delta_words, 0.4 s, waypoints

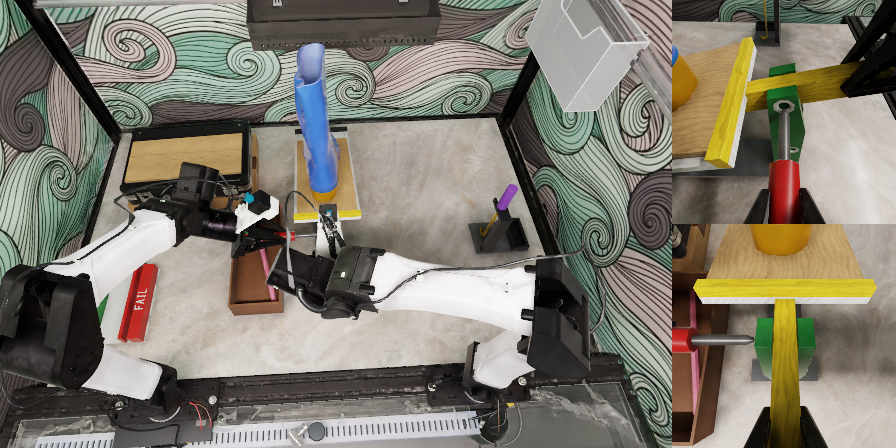R -14 672 340, -5 70 71, 100 0 7, 16. L -114 684 392, 89 46 6, 7 0 -100, 18. Camera 853, 0 85 52, 100 1 0

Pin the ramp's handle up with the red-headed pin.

R right 1 up 4 away 2 tipaway 2 close 16 L left 1 down 2 tipnear 1 tipright 1 close 18
